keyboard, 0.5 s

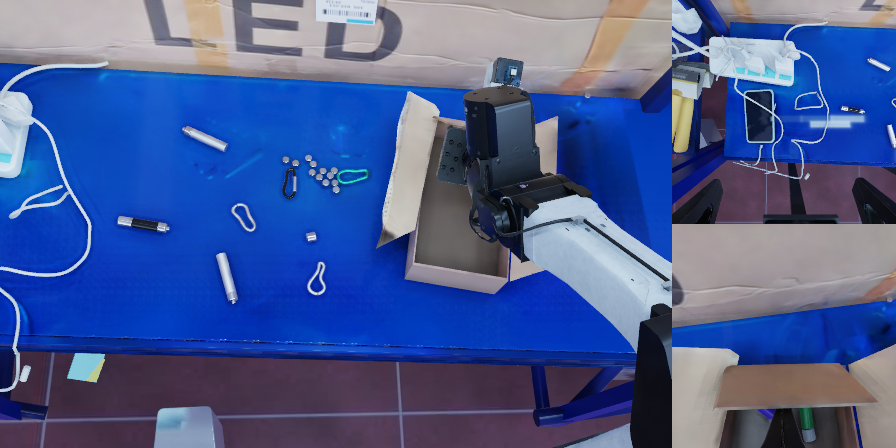R 239 759 430, 11 69 72, 99 0 -15, 0. L -361 558 264, -2 90 44, 100 0 3, 95. Camera 853, 7 92 38, 100 -8 0

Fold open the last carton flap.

R> d4 r6 w29
